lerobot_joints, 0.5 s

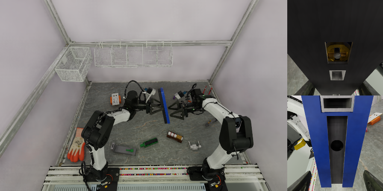R joints 6 98 71 -53 -76 -50, 305 -110 204, -5 97 -23, 87 -7 -49, 89. L joints -28 107 61 47 66 -30, 325 -49 230, -9 -100 0, -86 8 50, 68. Camera -118 54 881, 63 0 -78, -1 -100 -1
{"right_j1.pos": 5.5, "right_j2.pos": 97.9, "right_j3.pos": 70.9, "right_j4.pos": -52.9, "right_j5.pos": -76.3, "right_j6.pos": -49.8, "right_grip.pos": 97, "left_j1.pos": -28.4, "left_j2.pos": 107.0, "left_j3.pos": 61.2, "left_j4.pos": 46.8, "left_j5.pos": 66.5, "left_j6.pos": -29.8, "left_grip.pos": 74}

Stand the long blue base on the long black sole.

{"right_j1.pos": 5.5, "right_j2.pos": 97.9, "right_j3.pos": 70.9, "right_j4.pos": -52.9, "right_j5.pos": -76.3, "right_j6.pos": -49.8, "right_grip.pos": 98, "left_j1.pos": -28.5, "left_j2.pos": 106.6, "left_j3.pos": 60.6, "left_j4.pos": 47.2, "left_j5.pos": 65.3, "left_j6.pos": -30.3, "left_grip.pos": 30}
